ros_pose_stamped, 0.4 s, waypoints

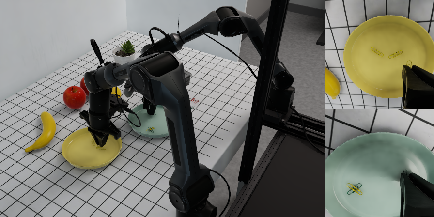R 344 -28 15, 4 2 -100, 33 -94 0, 7. L 351 218 52, 8 -2 -100, -100 5 -8, 7. Camera -249 799 776, 44 -67 -59, -83 -55 1
right_pose: {position: {x: 0.3440, y: -0.0283, z: 0.0150}, orientation: {x: -0.985, y: -0.170, z: -0.023, w: 0.005}}
right_gripper: {position: 0.0066}
left_pose: {position: {x: 0.3514, y: 0.2179, z: 0.0520}, orientation: {x: -0.690, y: 0.723, z: -0.034, w: 0.020}}
left_gripper: {position: 0.0068}

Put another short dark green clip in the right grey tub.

right_pose: {position: {x: 0.3564, y: -0.0275, z: 0.0503}, orientation: {x: -0.985, y: -0.172, z: -0.024, w: 0.009}}
right_gripper: {position: 0.0000}
left_pose: {position: {x: 0.3508, y: 0.2178, z: 0.0523}, orientation: {x: -0.689, y: 0.724, z: -0.032, w: 0.021}}
left_gripper: {position: 0.0000}
